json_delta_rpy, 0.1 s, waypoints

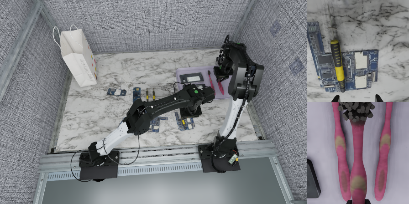R 408 -397 72, -3 0 -100, -3 -100 0, 12. L 182 -174 78, 5 -9 -99, 3 -100 10, 33. Camera -169 23 902, 48 -1 -88, -6 -100 -2

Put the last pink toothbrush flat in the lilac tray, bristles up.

{"right": {"position": {"x": 15.6, "y": -71.1, "z": -10.0}, "rotation": {"roll": -0.2, "pitch": -0.9, "yaw": 1.3}, "grip": 0.00}, "left": {"position": {"x": -7.1, "y": 25.4, "z": -3.6}, "rotation": {"roll": 6.3, "pitch": 3.1, "yaw": 4.3}}}
